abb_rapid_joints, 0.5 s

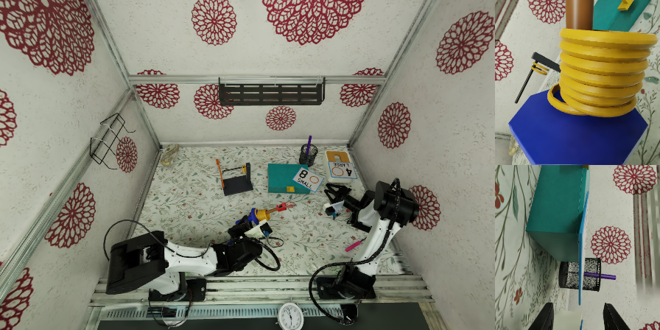R joints -28 128 38 72 -67 -106, 403 -336 63, 75 66 -11, 7 8 99, 40. L joints -74 81 25 19 -57 22, 217 53 129, 93 -20 -31, -36 -53 -77, 19. Camera -127 54 885, 64 -1 -77, -1 -100 0
T_ROB_R: MoveAbsJ [-27.7,127.9,37.8,71.8,-67.5,-105.6], vmax, fine, tool0;
T_ROB_R: g_MoveTo 40.3;
T_ROB_L: MoveAbsJ [-74.1,81.3,25.2,19.4,-56.9,21.6], vmax, fine, tool0;
T_ROB_L: g_MoveTo 18.9;

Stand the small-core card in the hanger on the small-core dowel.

T_ROB_R: MoveAbsJ [-22.0,130.2,41.8,72.8,-61.4,-101.9], vmax, fine, tool0;
T_ROB_R: g_MoveTo 35.3;
T_ROB_L: g_MoveTo 0.0;
